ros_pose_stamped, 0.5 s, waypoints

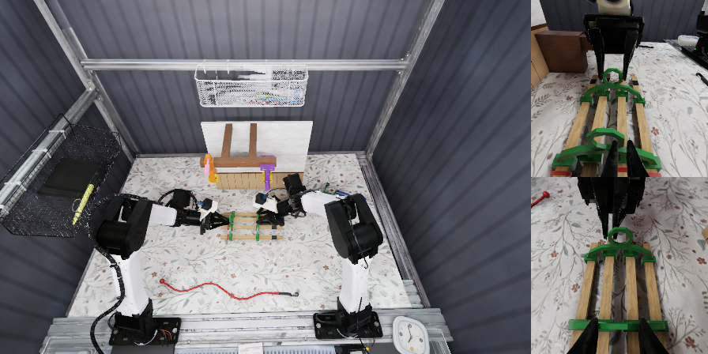R 352 -42 72, 2 83 -56, 100 -2 0, 34. L 342 84 66, -3 -98 -21, -100 2 3, 5. Camera -131 -53 891, 64 -2 -77, -2 -100 0
right_pose: {position: {x: 0.3520, y: -0.0416, z: 0.0722}, orientation: {x: -0.632, y: -0.617, z: -0.334, w: 0.328}}
right_gripper: {position: 0.0335}
left_pose: {position: {x: 0.3419, y: 0.0836, z: 0.0663}, orientation: {x: 0.551, y: -0.548, z: 0.431, w: 0.459}}
left_gripper: {position: 0.0055}

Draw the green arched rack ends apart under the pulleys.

right_pose: {position: {x: 0.3532, y: -0.0426, z: 0.0703}, orientation: {x: -0.637, y: -0.616, z: -0.332, w: 0.324}}
right_gripper: {position: 0.0000}
left_pose: {position: {x: 0.3422, y: 0.0834, z: 0.0651}, orientation: {x: 0.552, y: -0.548, z: 0.429, w: 0.459}}
left_gripper: {position: 0.0155}
